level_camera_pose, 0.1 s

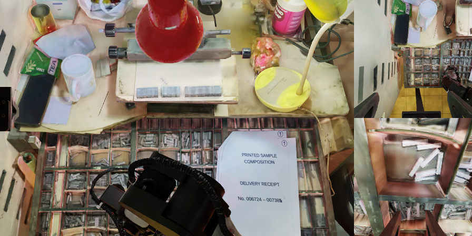R -78 964 226, 1 98 18, 100 -2 9, 33. L -324 515 304, -1 89 45, 100 0 1, 94. Camera 824, 0 87 49, 100 0 0
R481741307501598518600498509033 L419629326499589545600500501094

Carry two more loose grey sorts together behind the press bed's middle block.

R480743307500598518600499509033
